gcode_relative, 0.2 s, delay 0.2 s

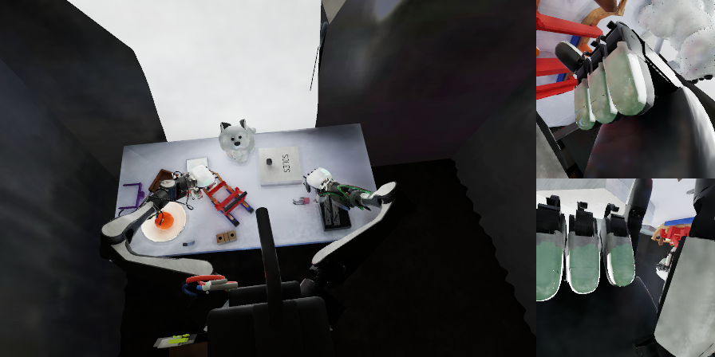R 386 -232 54, -22 53 -82, -92 -39 0, 40, tips 29 100 70, 35 37 77, 15 70 -3, 30 67 -19, 44 66 -31. L 427 239 88, -6 6 -100, 73 -68 -8, 28, tips 7 -101 86, 6 -48 89, 16 -80 19, 36 -79 13, 54 -79 7. Camera -182 -5 1281, 48 -3 -88, -9 -100 -1

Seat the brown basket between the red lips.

T1 G91 G1 X0.9 Y0.3 Z0.3 A0.1 B-0.6 C-0.4 S38.6
T2 G91 G1 X13.9 Y36.2 Z6.2 A-0.8 B0.2 C15.0 S33.7
